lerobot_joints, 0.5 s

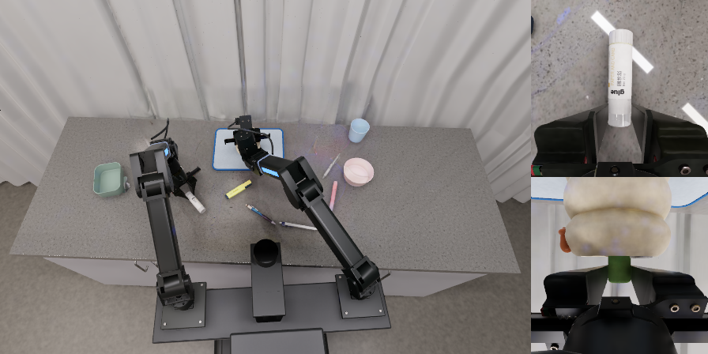R joints 33 163 120 21 27 10, 629 61 121, 93 7 -35, -7 100 0, 27. L joints 10 153 108 -62 10 -28, 395 287 21, -26 -23 -94, -64 77 -1, 24. Camera -148 28 1116, 49 -3 -87, -6 -100 0
{"right_j1.pos": 32.5, "right_j2.pos": 163.2, "right_j3.pos": 120.4, "right_j4.pos": 21.0, "right_j5.pos": 26.7, "right_j6.pos": 10.1, "right_grip.pos": 32, "left_j1.pos": 9.9, "left_j2.pos": 152.7, "left_j3.pos": 107.7, "left_j4.pos": -61.5, "left_j5.pos": 10.1, "left_j6.pos": -28.1, "left_grip.pos": 28}

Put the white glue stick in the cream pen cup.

{"right_j1.pos": 32.4, "right_j2.pos": 163.7, "right_j3.pos": 121.3, "right_j4.pos": 20.4, "right_j5.pos": 26.4, "right_j6.pos": 10.5, "right_grip.pos": 50, "left_j1.pos": 9.9, "left_j2.pos": 153.3, "left_j3.pos": 108.1, "left_j4.pos": -61.4, "left_j5.pos": 10.0, "left_j6.pos": -28.0, "left_grip.pos": 0}
